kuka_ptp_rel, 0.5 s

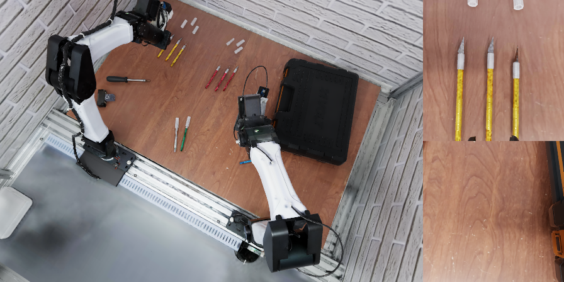R joints 37 86 61 -35 15 22, 325 -119 139, 54 9 -84, 17 -99 0, 27. L joints 3 109 81 -31 2 2, 476 324 105, 51 -1 -86, 1 -100 1, 22. Camera 11 -130 908, 23 12 -97, 47 -88 0

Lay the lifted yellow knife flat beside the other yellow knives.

R: PTP_REL {A1 -0.03, A2 -0.09, A3 -0.21, A4 0.04, A5 0.00, A6 -0.19}
R: GRIP(27.9)
L: PTP_REL {A1 11.31, A2 -10.78, A3 -8.83, A4 5.28, A5 7.64, A6 7.78}
L: GRIP(21.5)
